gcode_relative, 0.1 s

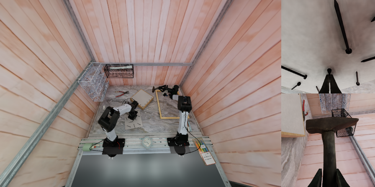R 553 -187 170, 31 95 4, 9 -7 99, 21. L 229 116 16, -11 -19 -98, 85 -52 1, 1. Camera -114 66 878, 63 -2 -77, -2 -100 1

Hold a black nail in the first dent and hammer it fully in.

T1 G91 G1 X0.0 Y0.0 Z0.0 A0.0 B0.0 C0.0 S0.0
T2 G91 G1 X1.2 Y-0.2 Z9.0 A0.0 B0.0 C0.0 S0.0
